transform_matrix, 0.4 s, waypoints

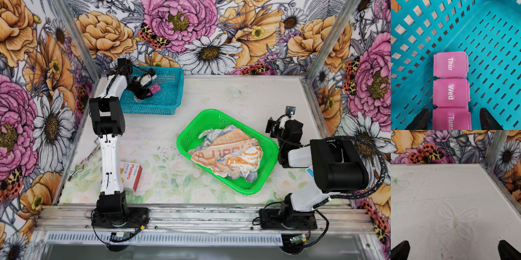R 384 -338 99, 92 -21 -33, -19 -98 7, 92. L 609 281 33, 44 -40 -80, -77 -63 -12, 53. Camera -183 27 888, 55 1 -84, 1 -100 0
right matrix: 0.342 -0.192 0.920 0.384 0.002 -0.979 -0.206 -0.338 0.940 0.072 -0.335 0.099; gripper: 0.092
left matrix: 0.456 -0.771 0.444 0.609 -0.669 -0.626 -0.400 0.281 0.587 -0.115 -0.801 0.033; gripper: 0.053

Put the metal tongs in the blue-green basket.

right matrix: 0.342 -0.193 0.920 0.384 0.002 -0.979 -0.206 -0.338 0.940 0.072 -0.334 0.099
left matrix: 0.438 -0.769 0.465 0.601 -0.672 -0.624 -0.399 0.283 0.597 -0.138 -0.790 0.129; gripper: 0.054
